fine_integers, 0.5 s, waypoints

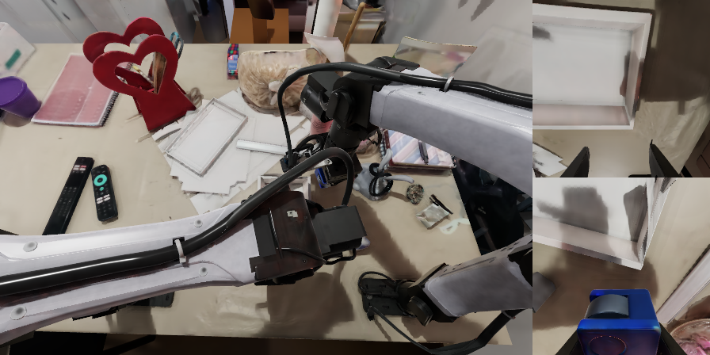R 261 -138 84, -5 -5 -100, 97 24 -6, 51. L 75 -4 96, -4 4 -100, -100 -8 4, 46. Camera 52 -3 550, 38 2 -92, 3 -100 -1
26074,-13802,8379,-19282,-24641,1062,5091,7452,-417,9561,-23067,21284,935,4636

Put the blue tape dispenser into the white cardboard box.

23946,-9884,10651,-27227,-15807,284,3510,13661,14508,11869,-26521,16758,203,4628
